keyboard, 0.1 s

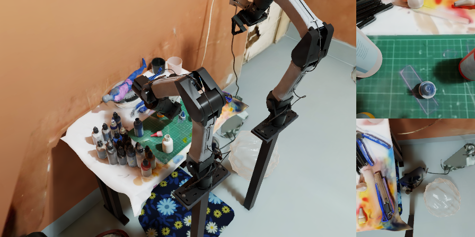R 248 716 1132, -30 90 33, 74 0 67, 92. L -12 935 906, 42 74 52, 74 5 -67, 39. Camera 1018, 0 74 67, 100 0 0

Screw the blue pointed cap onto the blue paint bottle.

L> a1 x1
